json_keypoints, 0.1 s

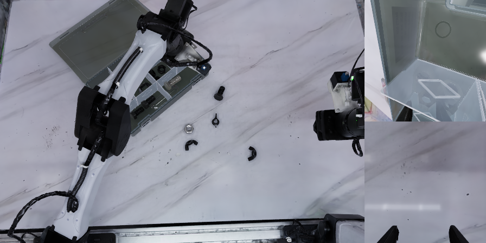R 252 -319 127, 25 0 -97, 2 -100 0, 59. L 521 32 45, 32 -17 -93, -70 63 -35, 30. Camera 12 40 901, 33 -1 -94, -4 -100 0
{"right": {"points": [222.6, -319.8, 242.9, 251.5, -280.0, 126.6, 252.9, -359.0, 126.7]}, "left": {"points": [482.2, 52.3, 157.0, 503.7, 47.6, 36.4, 538.3, 16.5, 54.0]}}

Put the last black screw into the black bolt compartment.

{"right": {"points": [222.7, -319.8, 243.0, 251.6, -279.6, 126.6, 253.0, -359.3, 126.7]}, "left": {"points": [472.3, 50.8, 193.5, 497.2, 41.7, 73.9, 533.3, 14.6, 93.6]}}
